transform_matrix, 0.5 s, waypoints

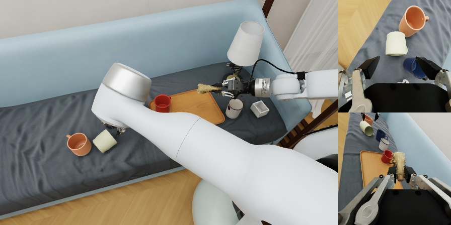R 528 36 250, 57 70 -43, 79 -33 52, 22. L 533 524 135, -1 44 -90, 89 42 20, 95. Camera 12 406 974, 52 -17 -84, -31 -95 0
right matrix: -0.218 0.789 0.574 0.528 0.638 -0.331 0.696 0.036 0.739 0.518 -0.431 0.250; gripper: 0.022
left matrix: -0.463 0.886 -0.006 0.533 0.796 0.419 0.437 0.524 0.390 0.198 -0.899 0.135; gripper: 0.095

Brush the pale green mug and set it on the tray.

right matrix: -0.219 0.789 0.574 0.528 0.637 -0.331 0.697 0.036 0.740 0.518 -0.430 0.250; gripper: 0.000
left matrix: -0.457 0.889 -0.020 0.530 0.790 0.416 0.450 0.536 0.409 0.190 -0.893 0.119; gripper: 0.097
